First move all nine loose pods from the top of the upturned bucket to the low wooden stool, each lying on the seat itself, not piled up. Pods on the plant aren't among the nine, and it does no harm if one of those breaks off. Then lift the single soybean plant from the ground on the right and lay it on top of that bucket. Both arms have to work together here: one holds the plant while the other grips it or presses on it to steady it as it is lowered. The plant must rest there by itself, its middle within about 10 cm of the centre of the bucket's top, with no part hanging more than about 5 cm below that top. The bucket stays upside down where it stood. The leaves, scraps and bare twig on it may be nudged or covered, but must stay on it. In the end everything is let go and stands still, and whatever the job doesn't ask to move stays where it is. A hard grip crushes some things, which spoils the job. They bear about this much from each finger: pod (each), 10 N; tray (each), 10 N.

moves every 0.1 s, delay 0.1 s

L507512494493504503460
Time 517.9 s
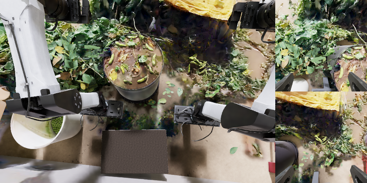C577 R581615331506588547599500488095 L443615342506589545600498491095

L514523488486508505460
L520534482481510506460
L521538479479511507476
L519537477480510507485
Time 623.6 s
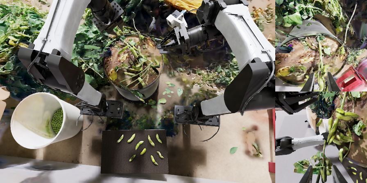C577 R513626315406530482530595499033 L476634340524597503579478557023

hold
hold
hold
hold
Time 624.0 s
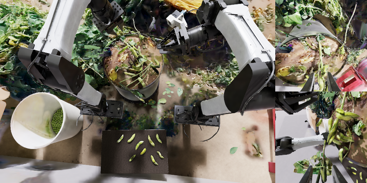C577 R513626315406530482530595499033 L476634340524597503579478557023

hold
hold
hold
hold
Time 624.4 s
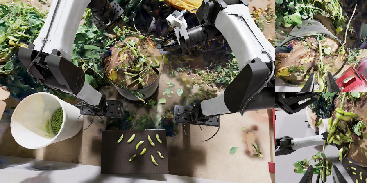C577 R513626315406530482531595499033 L476634340524597503579478557023

hold
hold
hold
hold
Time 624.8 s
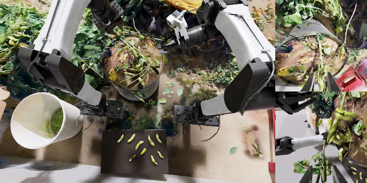C577 R513626315406530482531595499033 L476634340524597503579478557023

done
